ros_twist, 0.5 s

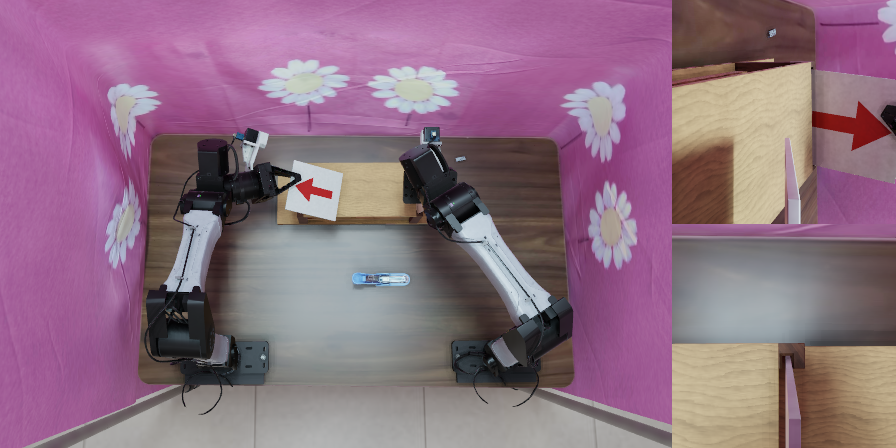R 378 -128 191, 48 0 -88, 0 -100 0, 3. L 377 141 181, 23 -90 -36, -3 -38 93, 3. Camera 82 57 1314, 17 0 -99, 0 -100 0

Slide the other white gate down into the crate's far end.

right_twist: {linear: {x: 0.001, y: -0.001, z: -0.001}, angular: {x: 0.00, y: 0.00, z: 0.00}}
right_gripper: {position: 0.000}
left_twist: {linear: {x: 0.006, y: -0.002, z: 0.037}, angular: {x: 0.72, y: -0.11, z: 0.13}}
left_gripper: {position: 0.000}
